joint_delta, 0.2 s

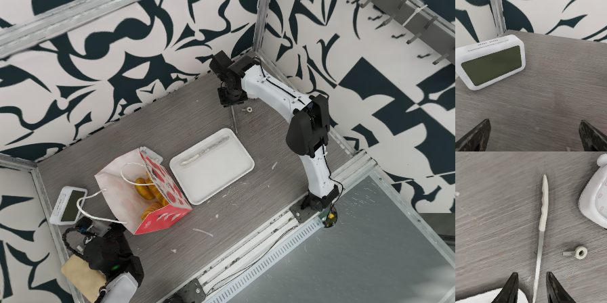R joints 8 131 121 -66 5 27, 503 -251 91, 25 -6 -97, -33 -94 -2, 32. L joints 5 91 20 48 -7 -5, 380 357 68, 90 19 -40, 22 -98 3, 92. Camera 149 -1 750, 26 -18 -95, -56 -83 0

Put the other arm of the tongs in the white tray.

R494524510501523536501
